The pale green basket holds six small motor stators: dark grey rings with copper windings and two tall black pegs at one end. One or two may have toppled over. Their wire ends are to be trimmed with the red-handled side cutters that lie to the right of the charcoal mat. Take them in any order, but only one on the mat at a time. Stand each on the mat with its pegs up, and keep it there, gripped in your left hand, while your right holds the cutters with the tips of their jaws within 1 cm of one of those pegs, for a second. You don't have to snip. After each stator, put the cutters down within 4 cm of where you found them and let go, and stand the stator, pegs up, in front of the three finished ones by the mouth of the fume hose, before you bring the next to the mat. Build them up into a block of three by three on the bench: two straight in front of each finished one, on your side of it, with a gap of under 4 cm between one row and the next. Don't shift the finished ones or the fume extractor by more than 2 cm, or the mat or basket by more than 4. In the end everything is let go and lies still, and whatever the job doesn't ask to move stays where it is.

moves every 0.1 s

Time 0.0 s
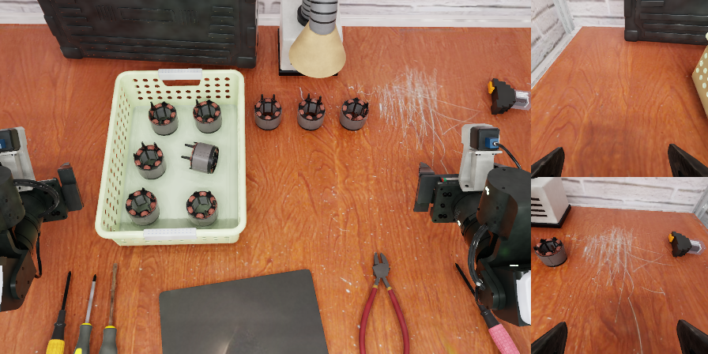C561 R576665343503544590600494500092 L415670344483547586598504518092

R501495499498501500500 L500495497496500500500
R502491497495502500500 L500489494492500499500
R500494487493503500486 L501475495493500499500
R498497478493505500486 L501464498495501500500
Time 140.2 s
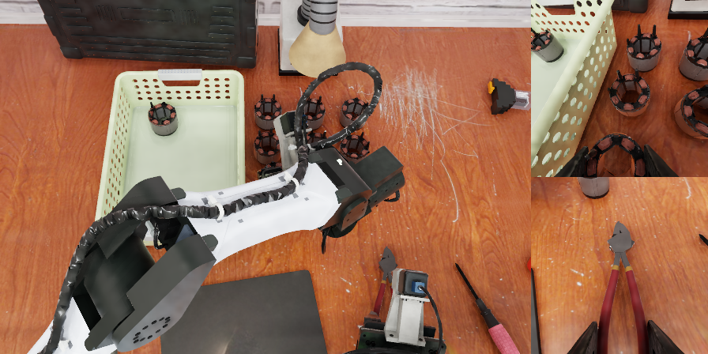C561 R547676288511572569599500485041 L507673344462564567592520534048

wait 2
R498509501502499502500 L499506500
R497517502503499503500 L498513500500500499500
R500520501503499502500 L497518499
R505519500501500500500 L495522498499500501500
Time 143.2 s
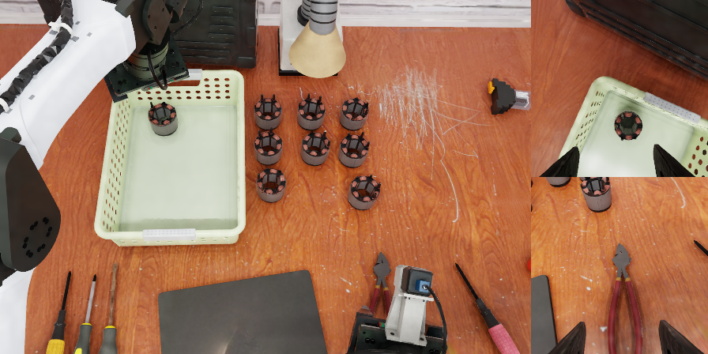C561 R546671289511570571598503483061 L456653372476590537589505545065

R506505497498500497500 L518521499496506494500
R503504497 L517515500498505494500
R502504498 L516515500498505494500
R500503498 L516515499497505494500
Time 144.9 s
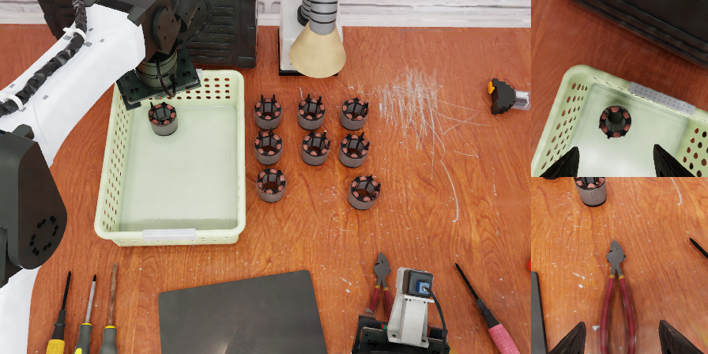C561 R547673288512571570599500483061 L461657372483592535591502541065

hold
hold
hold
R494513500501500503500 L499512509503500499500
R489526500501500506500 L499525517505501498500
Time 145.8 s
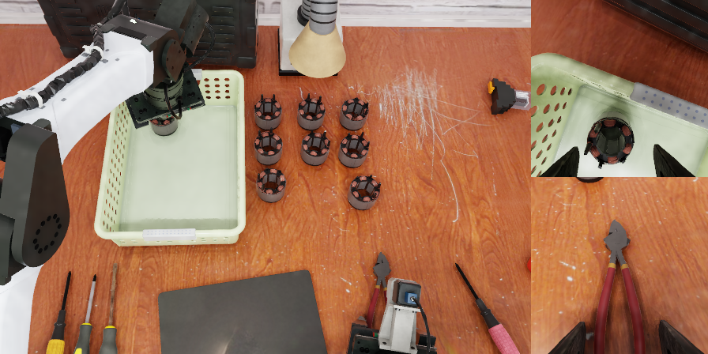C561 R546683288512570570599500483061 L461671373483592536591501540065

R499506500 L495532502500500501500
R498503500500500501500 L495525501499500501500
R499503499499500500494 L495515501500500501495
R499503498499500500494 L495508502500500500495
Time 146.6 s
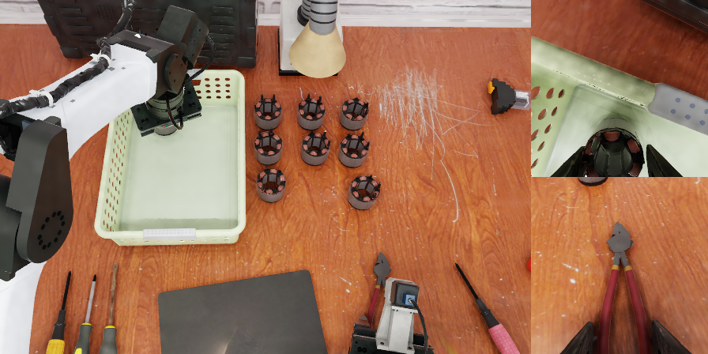C561 R546683288512569572599500483049 L461676373483592535591502541052

R500503498 L498505502
R500503498 L498505501
R500503498498500500494 L498505501500501500494
R500503498498500500494 L498505501500501500494
R500502498498500500488 L499504501500501500488
R500502498498500500488 L501504501500501500488
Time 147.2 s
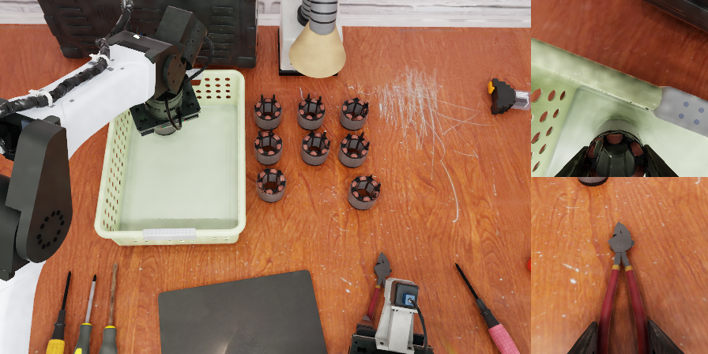C561 R546683288512569572599501483041 L460677373482592535591502540048

R500502498498500500488 L501503501500500500494
R500502499498500500494 L501503501500500499494
R500502499498500500494 L501503501500500499494
R500502499498500500494 L501503500500500499504
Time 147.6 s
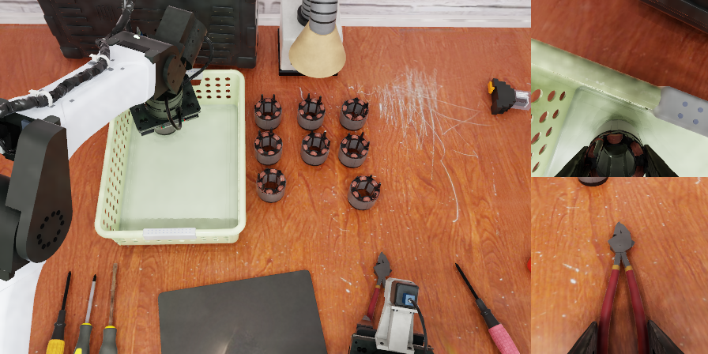C561 R546683288512569572599501483041 L460677373482592536592502540048

R500502498498500500504 L500503500
R500502498 L500503500
R500502498 L500503500
R500502498 L500503500
R500502498 L500503500
R500502498 L500503500
R500502498 L500503500
R500501498 L500503500
R500502498 L500503500
R500501498 L500503500
R500501498 L500503500
R500502498 L500503500
R503487500500500497500 L500482500501500500500
R505472501501499495500 L499461500
R501461503502497496500 L500455501
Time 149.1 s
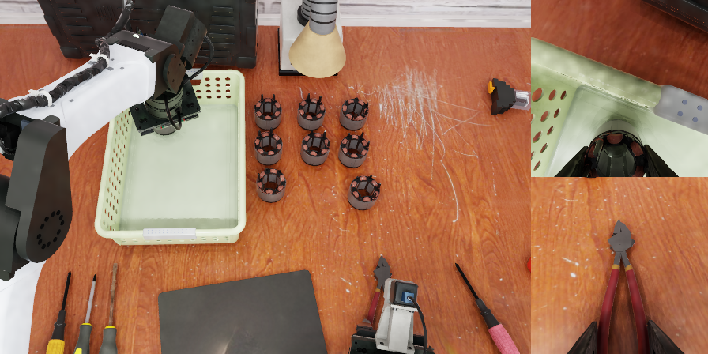C561 R545682286512573567599499483041 L460676373482592535592502540048

R498452508507494498500 L501450502
R497460513511487499500 L500461501
R498471515513481500500 L498475496500499500500
R500479515514479500500 L498482494
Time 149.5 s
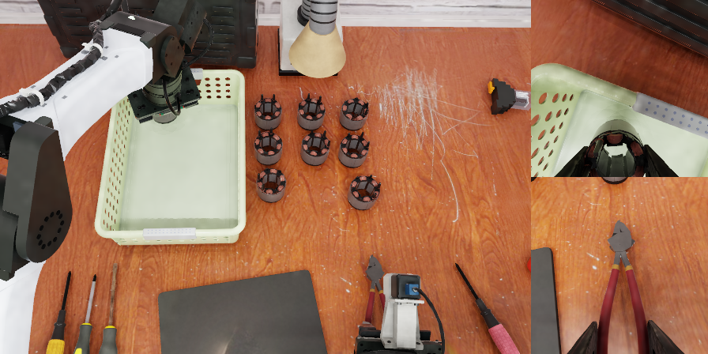C561 R544675285500576564600503497041 L461670374483592536592502540048

R501482515514478500500 L498482495
R497480516515479501500 L498481497
R494478517515480502500 L499481498
R493478516515481502500 L499481498
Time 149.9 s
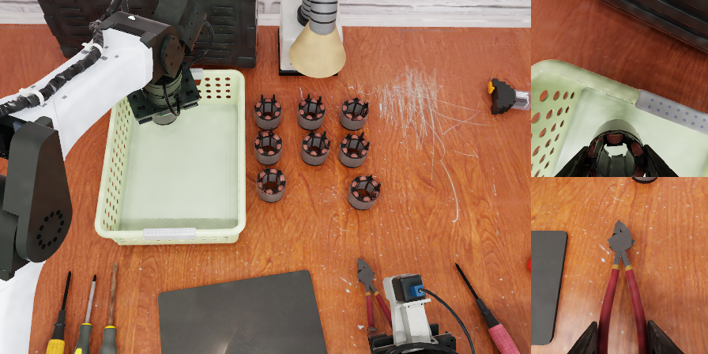C561 R544675284482576563598505521041 L461670374483592535592502540048

R494479515514481502500 L499481498
R494480513512480502500 L501461493500502500500
R495480513511480501500 L504443490500504500500
R494478513512481502500 L515437478502511499500
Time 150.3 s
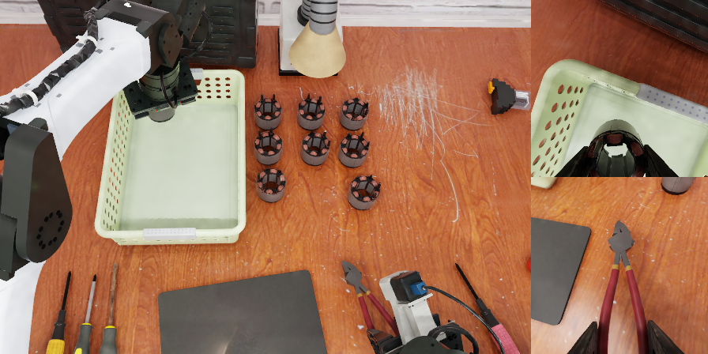C561 R543673285466574558590509542041 L460664373482593533592504539048

R494479513513481503500 L525441464503518498500
R493473514513483504500 L532457451503522497500
R492466516513484504500 L538473448504524497500
R494472515515485504500 L539488445503526497500
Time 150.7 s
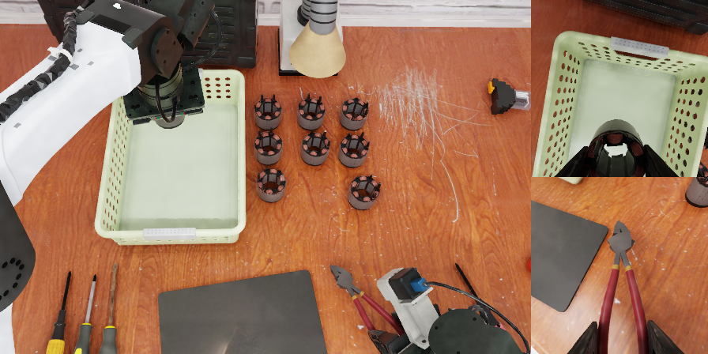C561 R543672285454574550581511558041 L468652357491593536598502520048

R495475515518486506500 L539494443503527498500
R494471517519487508500 L541493438504529498500
R496473516518488506500 L543489433504530497500
R496472517515488503500 L544488430504531496500
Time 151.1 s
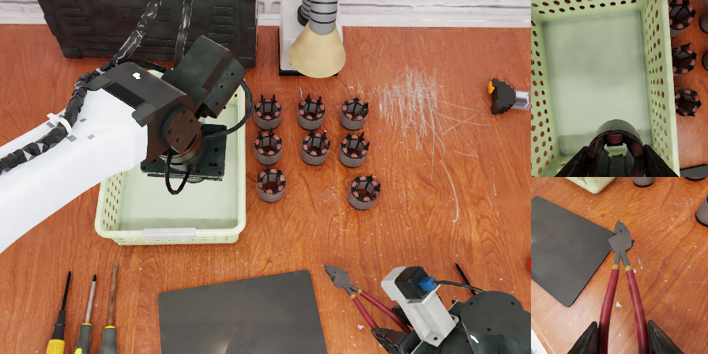C561 R543669286444568547572512568041 L479653335501593535599503490048

R495470517515487501500 L543489429504531496500
R496472516514487501500 L542492429503530496500
R497471516516486501500 L541495429503530497500
R498471516517485503500 L544496432504529496500
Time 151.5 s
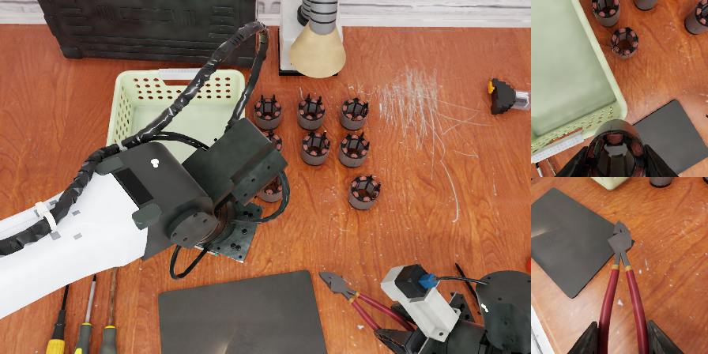C561 R543669285438568539562513577041 L492651310513593534591502458048

R498473515517484502500 L546497434504528494500
R499477514518482503500 L540509449504522493500
R499479512520481504500 L534520464504517492500
R501480513521481504500 L522533482504509493500
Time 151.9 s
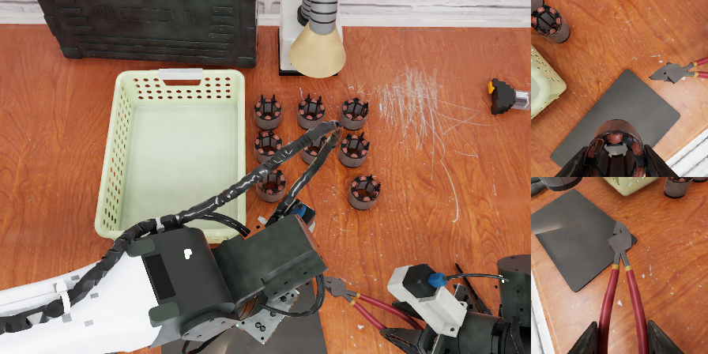C561 R544668286430563532550512586041 L503657293523592530578501437048

R502481512521481503500 L516538494503504493500
R503484511518481501500 L511541500503502495500
R505486511516481499500 L509543501502501496500
R505487510514481498500 L507535500501501497500
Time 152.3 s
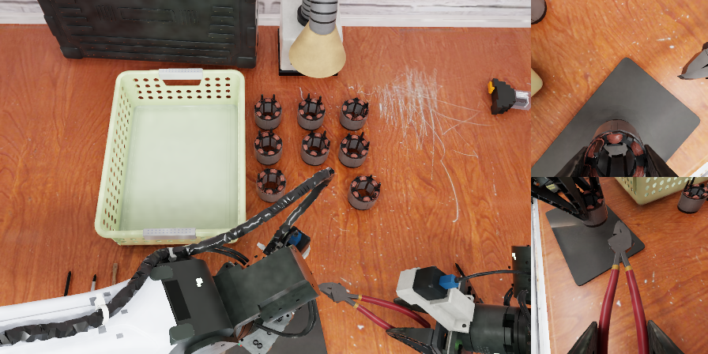C561 R546667287423559523535509593041 L502671291523593530577501437048

R505489509513481497500 L505525500501501498500
R503492512512482497500 L508515501502501497500
R502494515511483496500 L508513501502501496500
R495503510507488495500 L504516500501501498500
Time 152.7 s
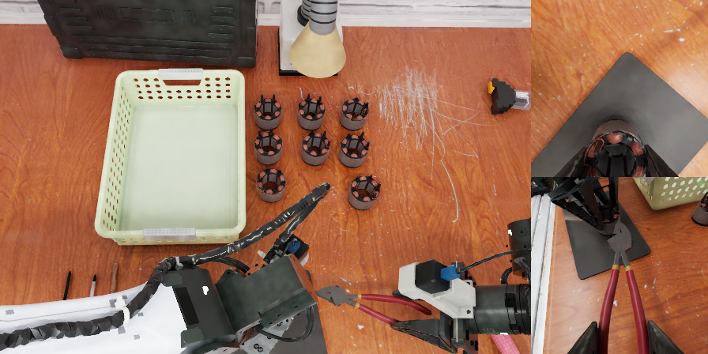C561 R546667289420558512519507598041 L502676291524592530577501437048

R489510503504492494500 L499519498500501500500
R491506503505495495500 L501511499
R497503506504500496500 L504503501502501499500
R504501510504503495500 L504503500
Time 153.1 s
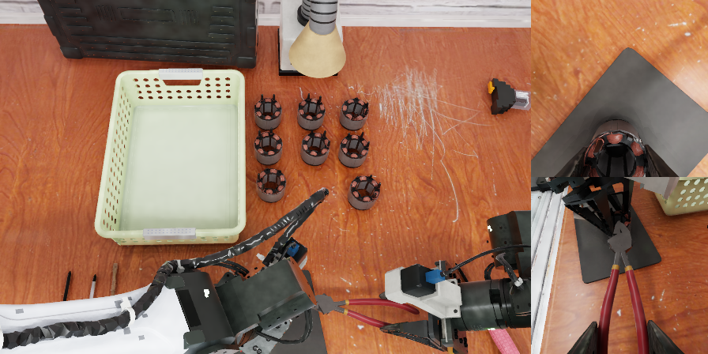C561 R542668288419558506512505599041 L502678291523593530577501437048

R504501509503503495500 L504503501
R505501508503502495500 L504503501
R505501508503502495500 L504503501
R505502508503502495500 L504503501
R505501508503502495500 L504503501
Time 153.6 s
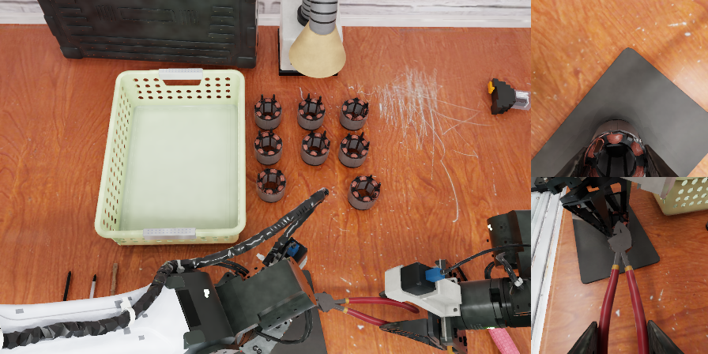C561 R542668288419558507512506599041 L502677291523592530577501437048

R504501508503502495500 L504503501
R504500507503502496500 L503503501
R502499506503501497500 L503503501
R501499504 L503503501
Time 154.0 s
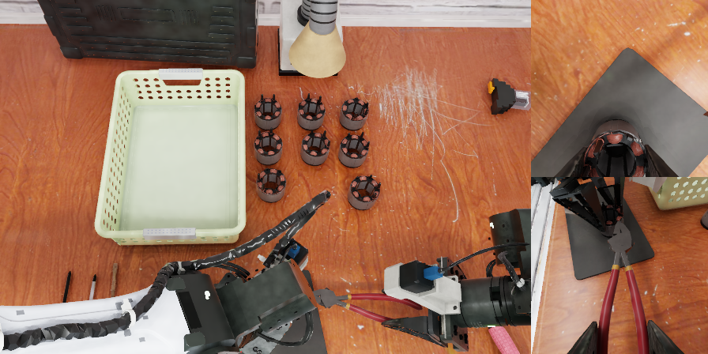C561 R543668290422561510514503599041 L502677291523592531577502436048

R500499502 L503503501
L503503501
L503503501
L503503501
R491501508502502500500 L502502501
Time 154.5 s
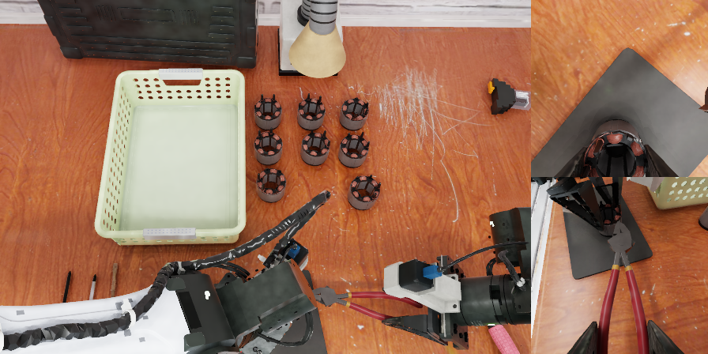C561 R543668290422562510514502599041 L502677291523592531577502436048

R483504517504505500500 L500501501501500500500
R476505518505505500500
R475508515503506501500 L500503500500500500500
R476510510501505501500 L500503500
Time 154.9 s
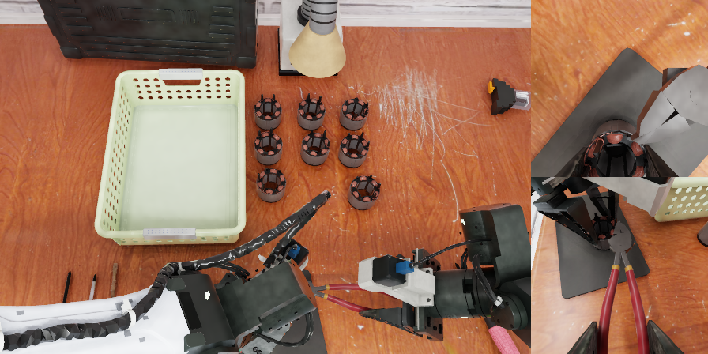C561 R535668293422561512514498599041 L502677291523592531577503436048

R478511507500504501500 L500503500
R485516500497503500500 L500503500
R491520493495501499500 L500503500
R496514496496501499500 L500502500
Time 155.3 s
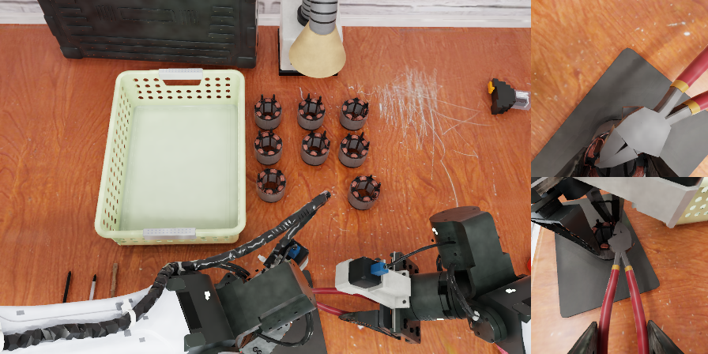C561 R529672292422562509513502599041 L502677291523592531577503436048

R498506500499501500500 L500502500
R500502503 L500502500
R500501503 L500503500
R500502503 L500502500
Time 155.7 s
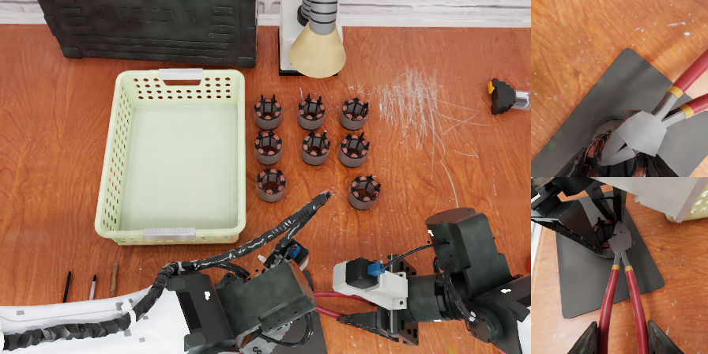C561 R529672292422562508514504599041 L502677291523592531577503436048

R500502503 L500503500
R500502503 L500502500
R501502502 L500502500
R501503501 L500503500
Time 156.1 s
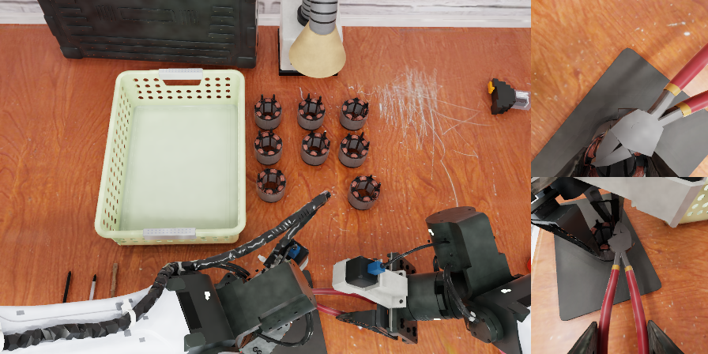C561 R529672292422561509514502599041 L502677291523592531577503436048

R501504500 L500502500
R502504499 L500502500
R502503499 L500502500
R501502499 L500502500
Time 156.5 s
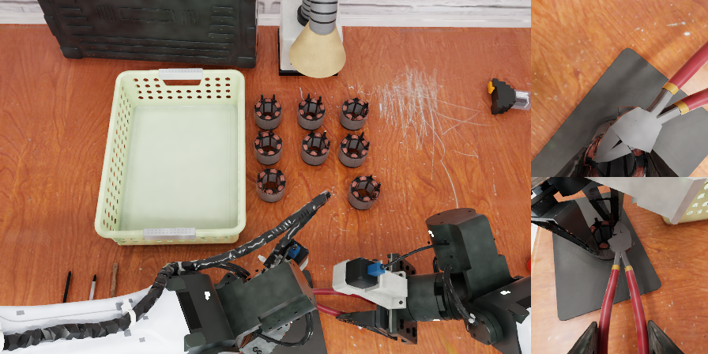C561 R529673292422561510514502599041 L502677291523592531577503436048

L500502500
L500502500
L500502500
L500502500
L500502500
L500502500
L500502500
L500503500
L500503500
L500502500
R508494491497497500500 L500502500
R516488483495495500500 L500503500
R523484482495495501500 L498491501499500502500
R522480484497495504500 L497479501498500503500
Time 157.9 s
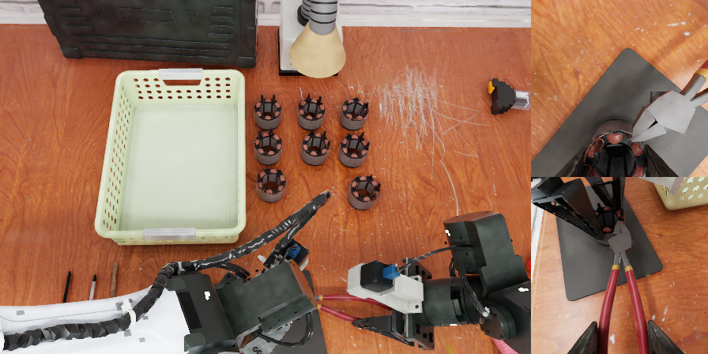C561 R535672290424564509516505599041 L502677291523592531577503436048

R524485487496501504500 L502468505499500501500
R525492486494507503500 L508459507500500498500
R519495495496517501500 L505469504
R511497502497524499500 L497482500499500500500
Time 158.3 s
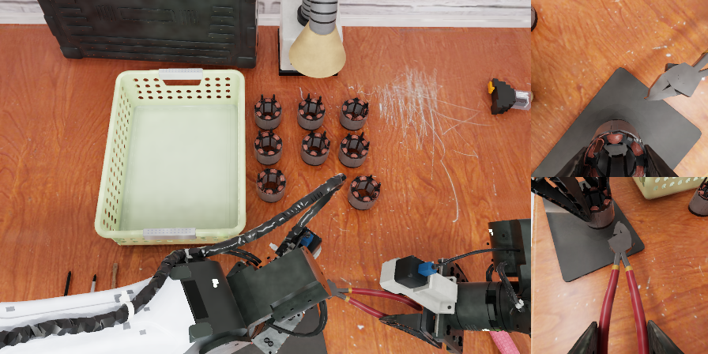C561 R544670291426564519528504596041 L506671293524592532576502435048

R506501503497528498500 L491489498
R508502508497532497500 L492489498
R510501510497534498500 L493488499
R512500511498535498500 L494488499
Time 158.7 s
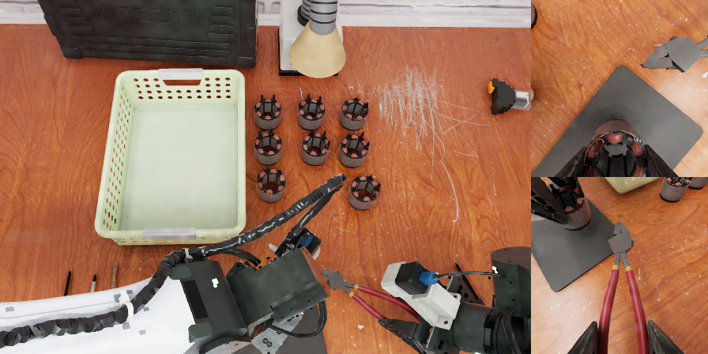C561 R545670290435566538551502586041 L505671293524592531576503435048

R512498512499534499500 L494488499
R512498512500532499500 L494488499
R513496512501531500500 L492470496498502502500
R513493513502530501500 L492454492497505504500
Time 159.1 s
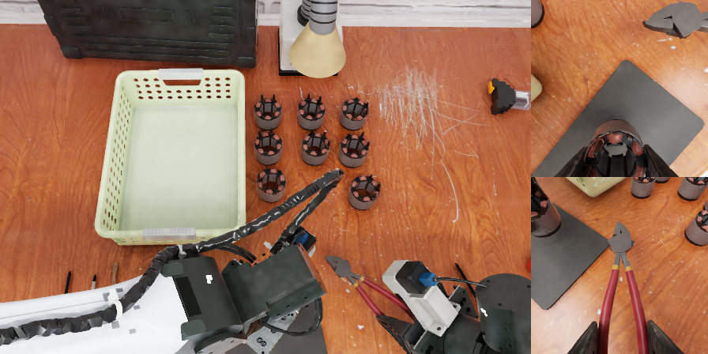C561 R545670291445566552569501572041 L503667292522593530576504435048

R513488514503530502500 L511448503497516500500
R512484516505530503500 L527453514497526497500
R511482515506530504500 L533475537497531497500
R511478516507530505500 L535495553498533499500
